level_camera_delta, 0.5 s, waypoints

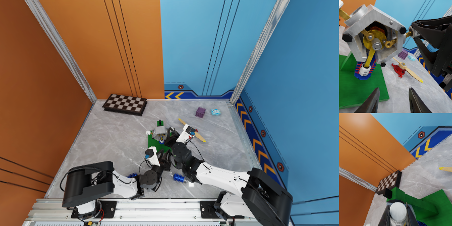R 7 589 375, -21 12 97, 68 73 6, 21. L -27 671 297, 37 5 93, 82 -48 -30, 43. Camera 796, -1 77 64, 100 1 0

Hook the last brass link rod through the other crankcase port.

R496501500499499500479 L500500500500500500501
